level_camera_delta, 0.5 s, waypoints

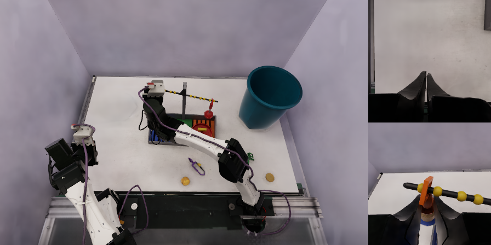R -128 696 546, -16 2 99, 97 18 15, 15. L -346 785 301, 0 65 76, 100 0 0, 0. Camera 987, 2 87 49, 100 -2 0

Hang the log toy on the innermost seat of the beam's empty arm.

R515506499500499500485 L500500500500500500500
